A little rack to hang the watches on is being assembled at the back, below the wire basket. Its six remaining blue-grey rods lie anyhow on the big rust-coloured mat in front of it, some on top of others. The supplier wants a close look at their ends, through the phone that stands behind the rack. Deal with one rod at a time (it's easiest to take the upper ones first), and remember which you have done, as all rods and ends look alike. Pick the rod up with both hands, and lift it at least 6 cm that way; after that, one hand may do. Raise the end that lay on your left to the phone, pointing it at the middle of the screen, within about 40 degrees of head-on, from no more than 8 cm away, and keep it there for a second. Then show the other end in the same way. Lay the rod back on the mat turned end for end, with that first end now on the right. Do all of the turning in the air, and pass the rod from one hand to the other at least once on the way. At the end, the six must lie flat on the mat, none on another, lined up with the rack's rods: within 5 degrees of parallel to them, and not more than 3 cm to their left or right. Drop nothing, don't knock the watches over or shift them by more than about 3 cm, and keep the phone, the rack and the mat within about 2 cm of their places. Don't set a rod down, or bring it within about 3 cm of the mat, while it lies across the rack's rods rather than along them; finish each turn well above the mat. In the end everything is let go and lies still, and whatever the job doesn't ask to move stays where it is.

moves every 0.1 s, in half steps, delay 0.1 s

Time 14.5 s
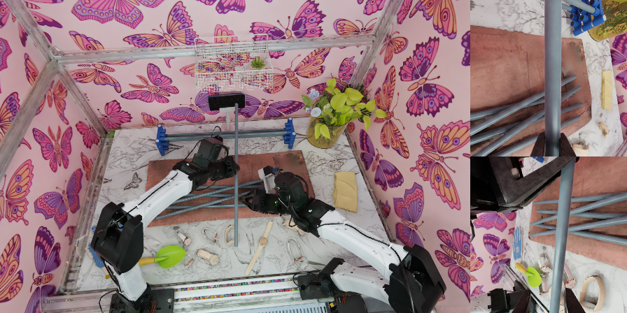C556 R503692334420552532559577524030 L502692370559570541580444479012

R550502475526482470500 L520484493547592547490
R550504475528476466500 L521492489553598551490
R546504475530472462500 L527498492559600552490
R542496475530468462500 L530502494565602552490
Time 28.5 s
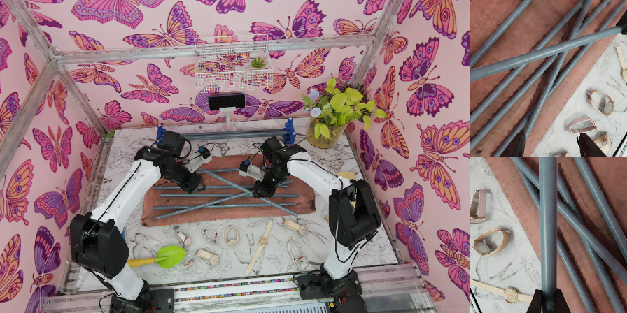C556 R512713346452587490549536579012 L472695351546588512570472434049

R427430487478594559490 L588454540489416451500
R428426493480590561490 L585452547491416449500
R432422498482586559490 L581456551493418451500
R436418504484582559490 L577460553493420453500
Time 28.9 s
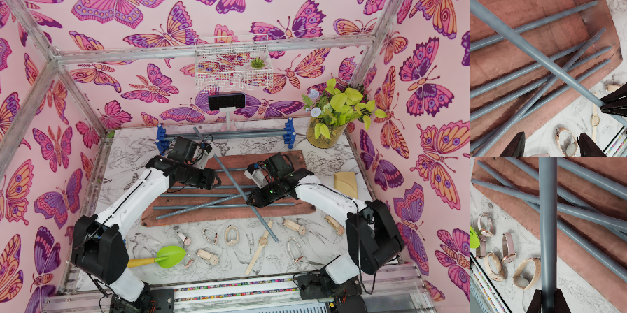C556 R506711339436577503570557544012 L484695356555580523582453468049

R439416510489572555490 L575462555497430458500
R447418517493564552490 L571470555498436462500
R460424526501546540490 L559490554502454472500
R474430530508530531490 L549510547501470482500
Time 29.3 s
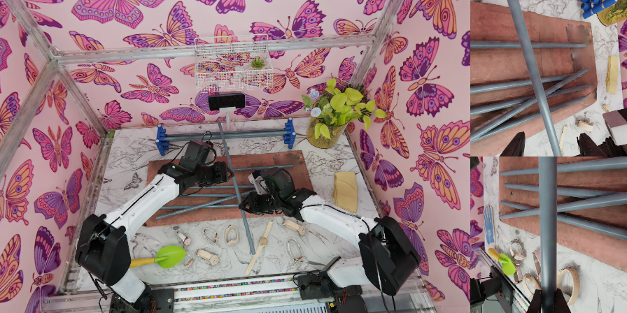C556 R500709335428568513569570517012 L493693362558573536580441492049

R482436533515518523490 L536514540503482488500
R486442527517512517490 L532506532507488490500
R489446521519508515490 L527486524510492493500
R491448519519504513490 L523474517510496493500
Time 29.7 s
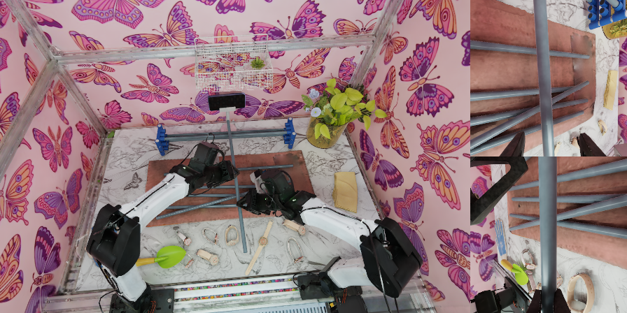C556 R498707337426564519566574509012 L496699367557573538578438501049

R491454515517502513490 L517472513510496493500
R491468509513500509490 L515474511510498495500
R494484506508500504490 L513474511510498495500
R498496502 L513476509508498495500
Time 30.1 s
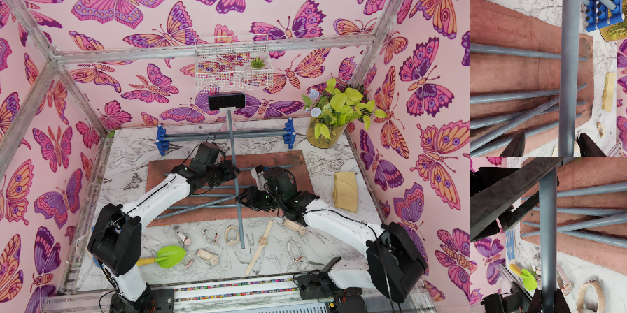C556 R497701339422558525562577514012 L497699367558571540578437501049

L511478509506498494500
L510480507506498496500
L506484504
L504486504
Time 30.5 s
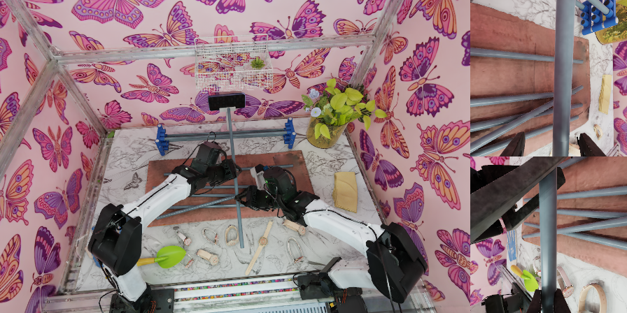C556 R497700340422558525562577514012 L499697368558570542577436500049

L500490502
L500492502
L498494500
L498494500
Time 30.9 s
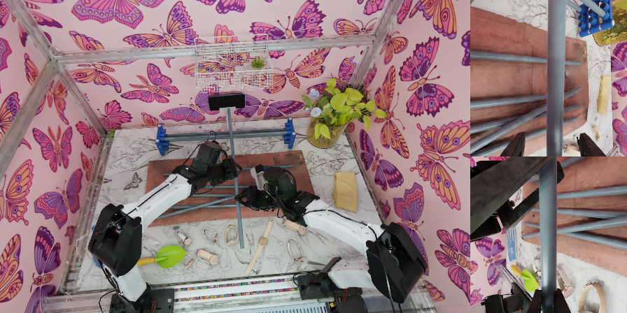C556 R497701339422558525562577514012 L499696368558569543577436499049

L498496500
L498496500
L498496500
L498496498
L498496498
L498496500
L498496498
L498496498
L498496500
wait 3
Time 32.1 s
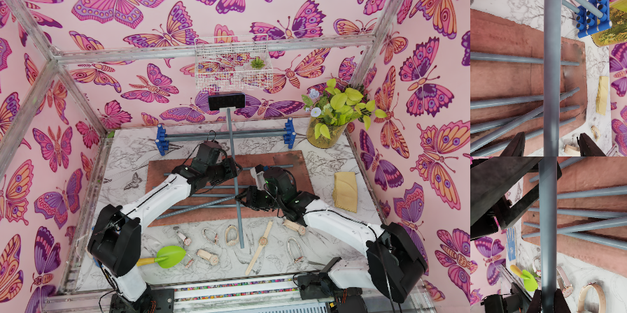C556 R497701339422558525562577514012 L499696368559569543576435499049

hold
L500502498498500500460
L500502498498500500460
L500502500498500500470
L500502500500500500488
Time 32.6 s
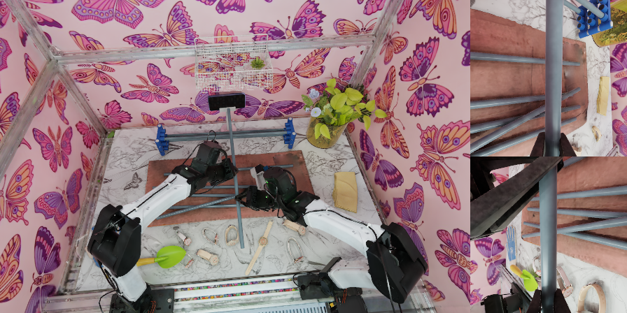C556 R497700339422558525562577514012 L499696368558569543577436499012

L500500500500500500489
L502502500500500500489
R504498496498500500519
R510494495498500500519
R523484491504506502516 L504498504504508504490
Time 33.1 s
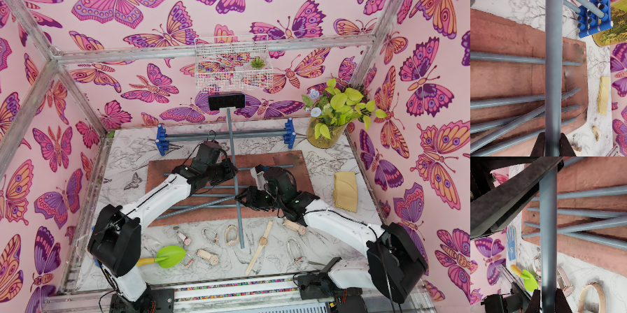C556 R497700339422557525562577515029 L499696368558569543577436499012

R531478488506512504500 L508494506508514506490
R541478483512510501500 L513488509519536517490
R543478485516506495500 L518494507524556530490
R545486483521498485500 L524502507532578540490
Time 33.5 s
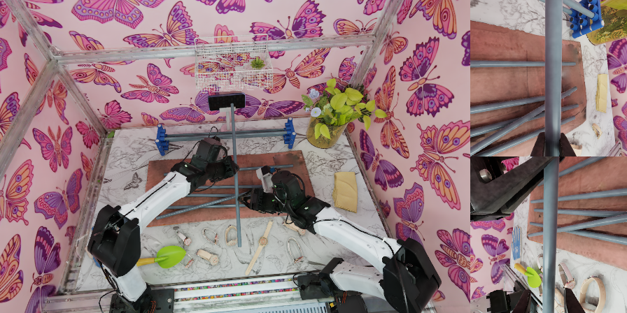C556 R502694336421552531559578520029 L501690369560568542579440485012

R545494479525490478500 L524512505537590550490
R546500475526480472500 L524522504545598555490
R544504471528474466500 L526524500553602557490
R540504470528468462500 L532528500559604556490
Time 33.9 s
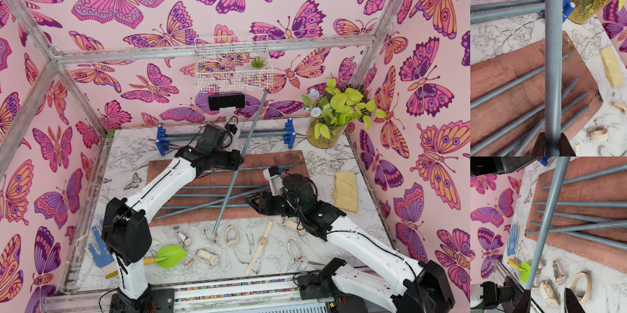C556 R509691332423555534564568535029 L506686372560572534574467441012

R534494468530464462500 L538528502565606554490
R530484472532460464500 L544532505569608550490
R530484470532456464500 L554534503571608549490
R530488472530454462500 L560538504573608547490
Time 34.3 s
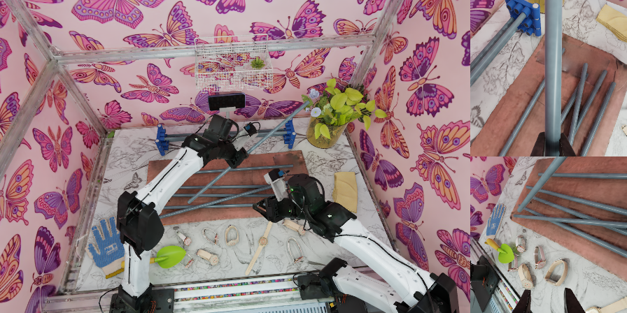C556 R514689328428562530566549557029 L511685374558575533540509409012

R528490472528454462500 L562538504575608543490
R528492476526454462500 L564542504576606539490
R527496480524454461500 L562544504576604535490
R527500486520456461500 L564550500572602527490
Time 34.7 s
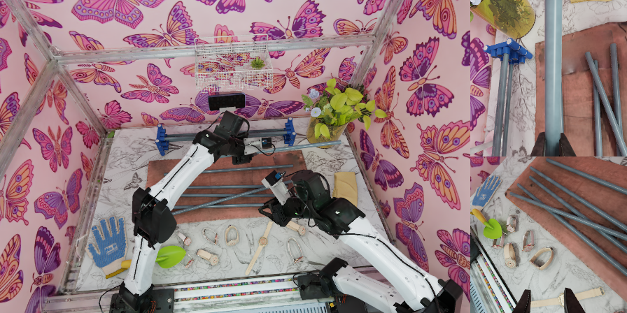C556 R518686325433570526558527577029 L518688376559573533490548413012

R527504490516458463500 L566556496567602520490
R526506496514460465500 L566558494561598512490
R526508498512464469500 L567556492556594506490
R522508499508470472500 L557552486546580501490
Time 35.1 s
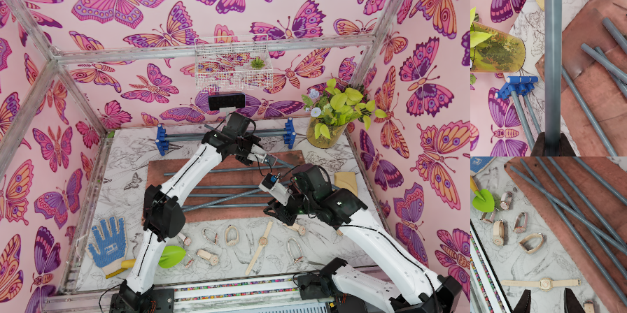C556 R520685325439576521546512588029 L523693378565570529455566440012

R518506499505476478500 L549544483536568496490
R512504499501486484500 L537534482522546495490
R508504499499492490500 L529526486512530495490
R506504498497498492500 L523524489504520496490
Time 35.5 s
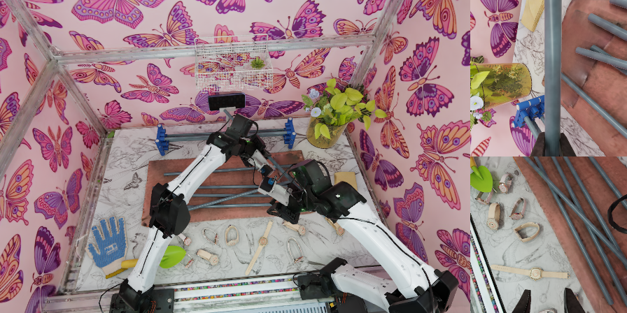C556 R523686324444581518535504594029 L527697378572566522441575469012

R504502500496500494500 L519528489498514498490
R504502502496502496500 L517528489496512498490
L515536487492510499490
L513536489492508499490
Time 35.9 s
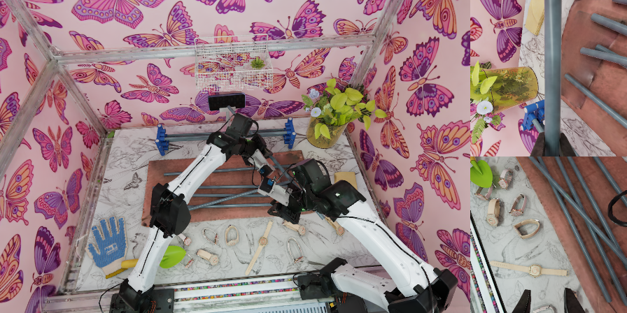C556 R523686324445582517535504594029 L528697377574564520441576473012

L509526491494504500490
L504508492
L502498496
L500492498
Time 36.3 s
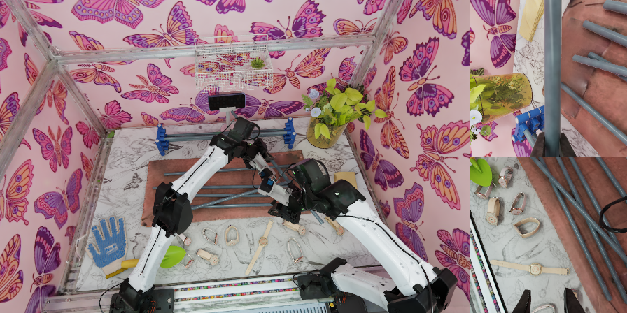C556 R523686324446582517535504594029 L529702376574565516440575472012

L498490500
L498490500
L498490500
L498486500
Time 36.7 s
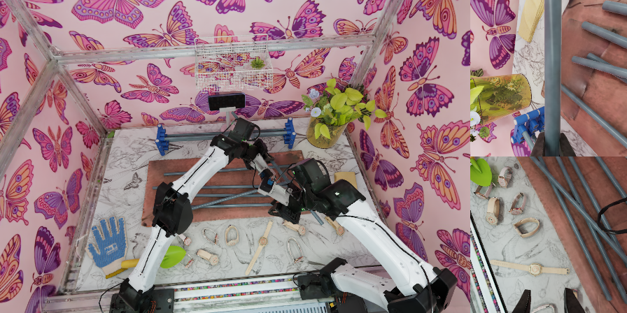C556 R523686324446582517535504594029 L529702376574565516440575472012

L498486500
L498488500
L498488500
L498488500
L498486500
L498488502
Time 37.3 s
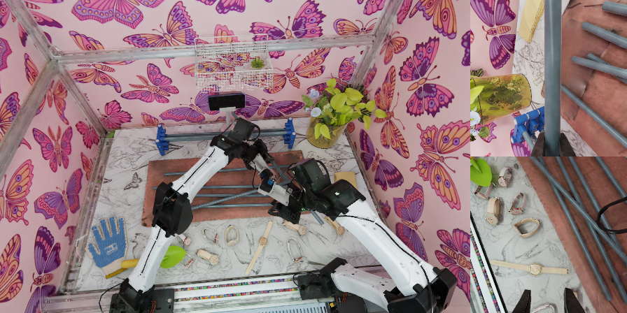C556 R523686324446582517535504593029 L529701376574565516440575472012

L500494502
hold
hold
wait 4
L500504502
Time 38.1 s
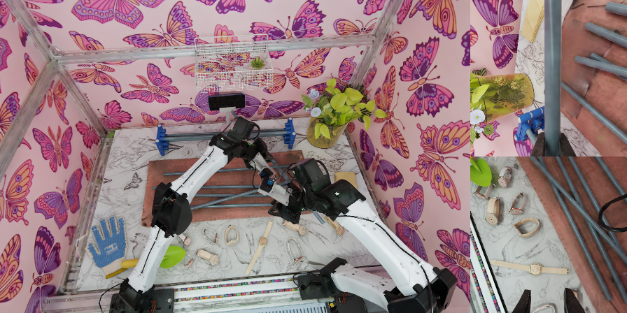C556 R523686324446582517535504593029 L529699376575564517441576473012

R498502502500498500500 L488510501494490508490
R498504504500496498500 L476516500487480513490
R497508510502494496500 L454522499479462523490
R497512512502492496500 L436522498470448530490
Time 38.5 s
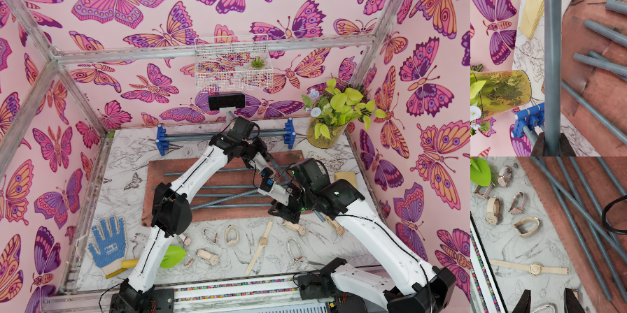C556 R523687325446583516535505593029 L528701377572567519440573467012

R497514516504488496500 L414526493462436534490
R497514518506484496500 L402528492458426535490
R497516520506482494500 L390542491454420535490
R495516520506480496500 L380558492448416535490
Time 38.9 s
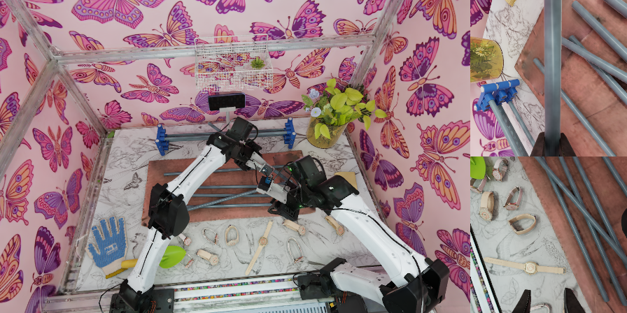C556 R524690328449585514532504595029 L518703375552581526446555436012

R493516520506478496500 L376580496442418528490
R493518518506478496500 L372594502438420522490
R491518517506476496500 L373608508437426514490
R491518517506476496500 L381624505435430510490
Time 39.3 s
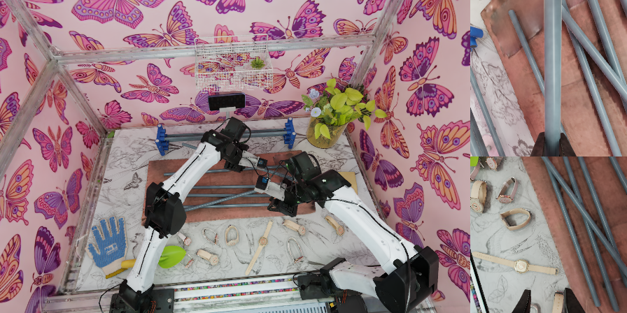C556 R524694331451587512526502597029 L505708376537590522469535412012

R493518520506476496500 L404638496437442506490
R493520520504476498500 L425646487438452502490
R493520520504476498500 L455630481454470501490
R493522518504476498500 L477612479468484500490
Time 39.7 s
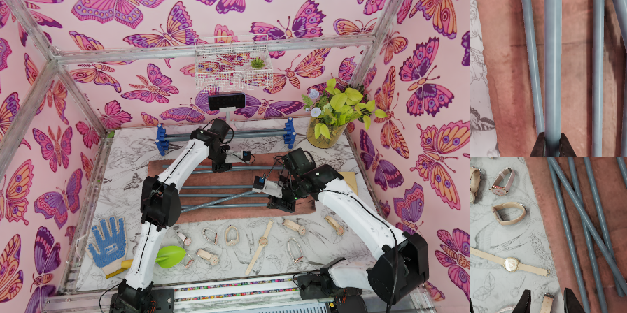C556 R523698335454588509517499598029 L491721379531595510497512401012

R493522518504476496500 L491582479480494501490
R493522518504476496500 L499562488488498499490
R493522518504476496500 L499548490490498497490
R495524518504476496500 L497548488490500499490
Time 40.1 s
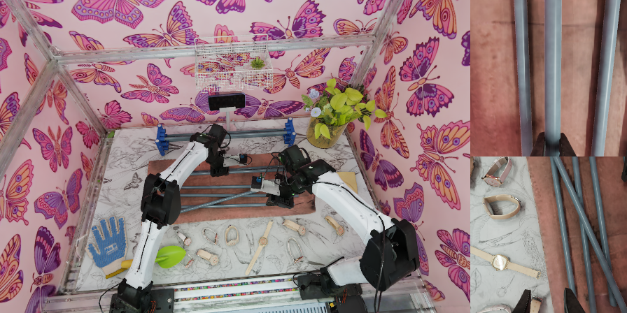C556 R523702339456590506507497600029 L490728379530595506503506400012

R495524518504476496500 L495544484488500501490
R497524520504476496500 L495536488490500501490
R497526520502476494500 L495536486490500501514
R497526518502478494500 L495536486490502501514
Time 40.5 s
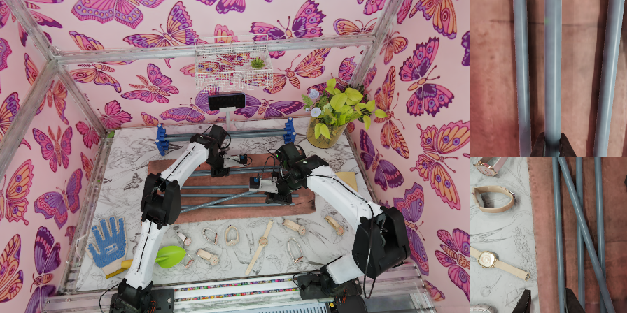C556 R522706343458591503498496600029 L490729379531595506503505400013

R497528518502478494500 L495526486490502501512
R499530518502478492500 L493510488492502501500
R501530520502478492500 L495470490494502502500
R501530520502478492500 L495428492
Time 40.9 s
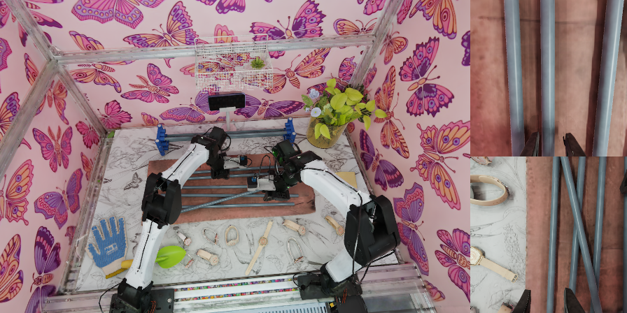C556 R521710347460592501489494599029 L490730377531595503503502400025

R499532520501480490500 L469418476494498502505
R497532522501480490500 L441432450490492503505
R495532524499482488500 L403462412484488507500
R493534522497482488500 L384460403490482505500
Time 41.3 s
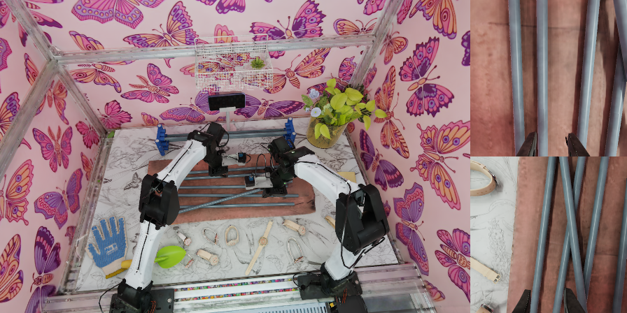C556 R520715353463593499481493598029 L484724371529596497505495400029

R489534521497484486500 L384456405504480502500
R485536519493486486500 L391460411514478501500
R481534515493488484500 L405476416518480501500
R475532510491488483500 L413490422520482503500
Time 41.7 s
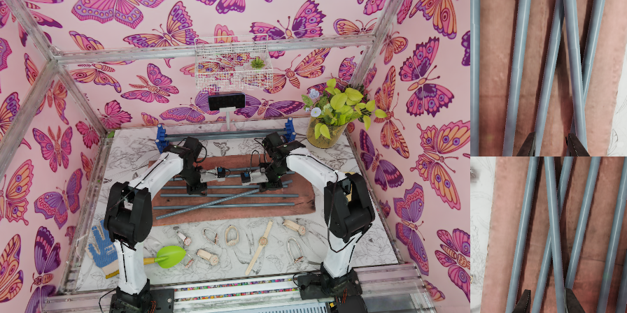C556 R517719360467594499477493597029 L466721350527596496516491402029

R478528501491490483500 L429496443520484505500
R482526495491492485500 L443496458520486507500
R495520486489494487500 L467490488518492505500
R503516480489496489500 L480488503514494505500
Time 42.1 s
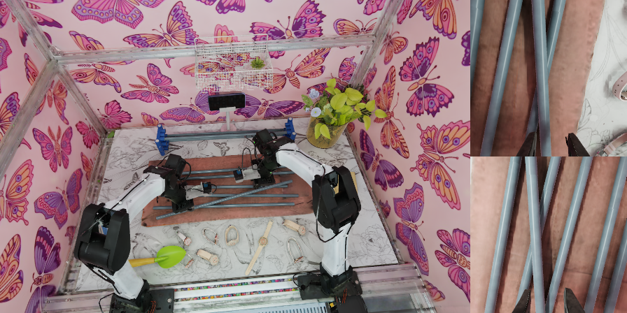C556 R513721364470596499474493596029 L457723339526596502522496403029

R505514476489496491500 L487488513510496505500
R506512474491496491500 L487490509508496504500
R505512476490496493500 L488490505506498504500
R504512476490496493500 L488490503506498504500
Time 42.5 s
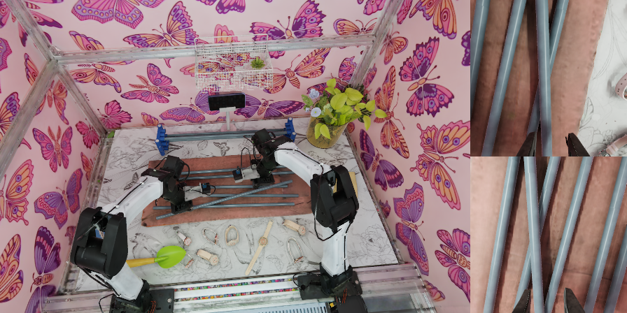C556 R513721364472596498474494596029 L457722341526596505523498403029

R503512478492496494500 L488490501504498504500
R501510484494498496500 L492492501
R501506490 L494496500
R502504496
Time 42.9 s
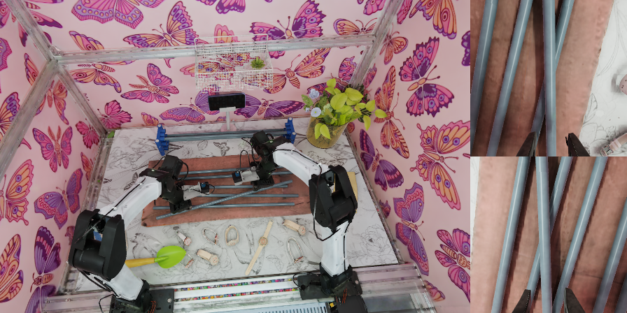C556 R513722362474596495472498596029 L456721342525597507524501403029

R502502498
R502502498
hold
hold
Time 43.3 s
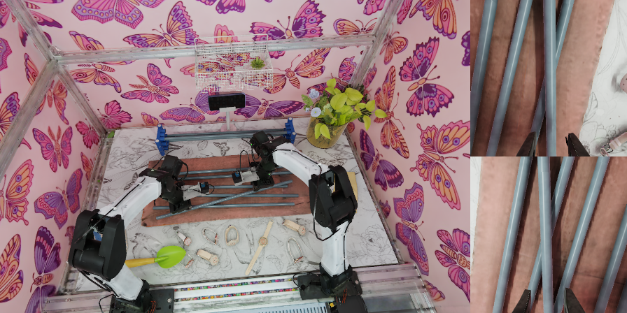C556 R514722362474596495472498596029 L455721341524597507524501403029

hold
hold
hold
hold
hold
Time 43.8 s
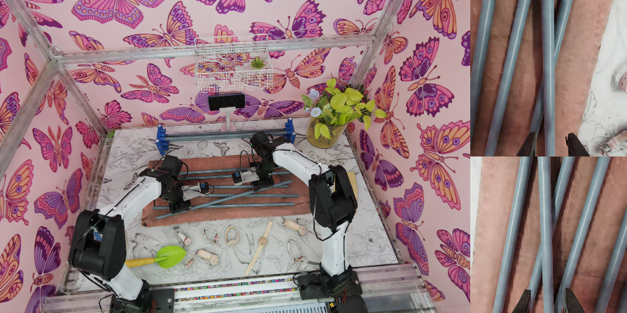C556 R514722361474596494472498596029 L455721341524597506524500403029

hold
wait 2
R500522502500498500500 L502522504
R500544502500496500500 L502544506502498500500
R500554504 L502554506
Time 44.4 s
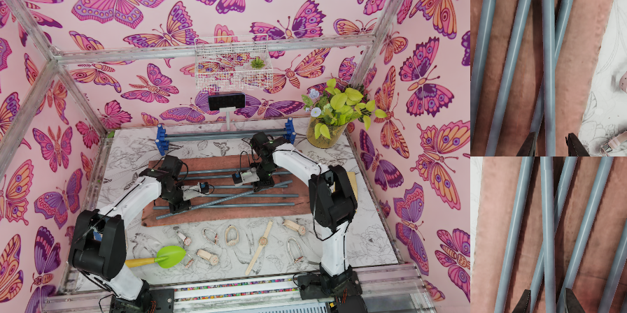C556 R514725360475597493472500596029 L455722342524597508524502403029

R498552508 L502560502
R495532512504498502500 L502550506
R495518516506498504500 L502540506
R495510514506498504500 L502530504
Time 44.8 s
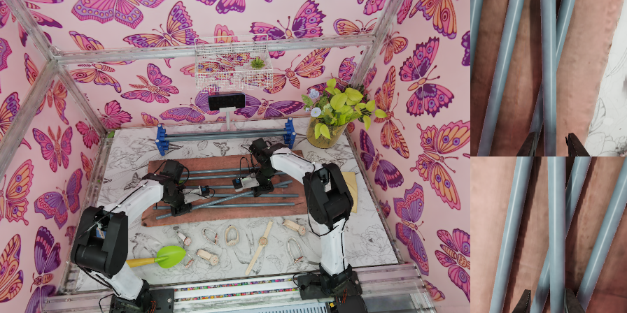C556 R514732360476597492471501596029 L455728341524597508524502403029

R497508510 L500526502
R498506506 L500524500
R498504506 L498524498
R498502506 L498524496
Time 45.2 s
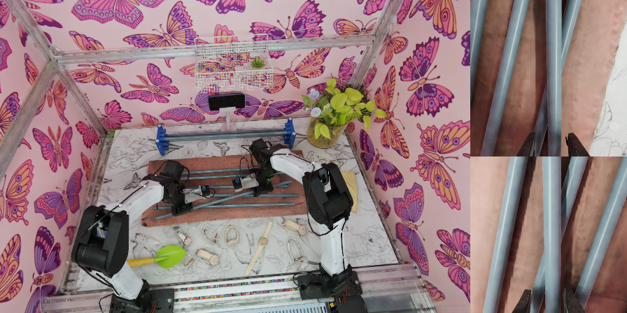C556 R514732361475597493471500596029 L456728342525596509524503403029

R500502506 L498524494494498502500
R500502504502500502471 L498520494494498502471
R498500504502500502471 L498510498498498500471
R495500510504500502487 L500502500500498500489
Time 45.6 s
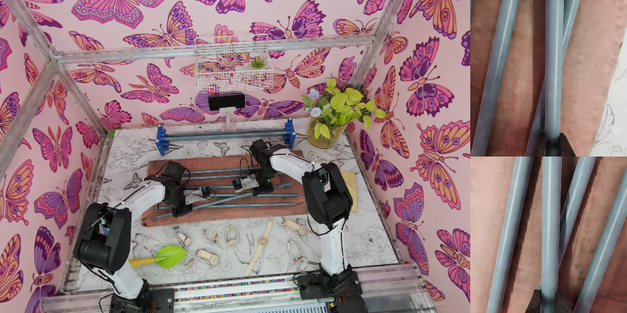C556 R514733360475597491470501595013 L455731342524597507524501403012

R495500512506500502489 L500502500500498500490
R495500510506500502489 L500502500500498500490
R495500510504498502489
R495494510 L500496500
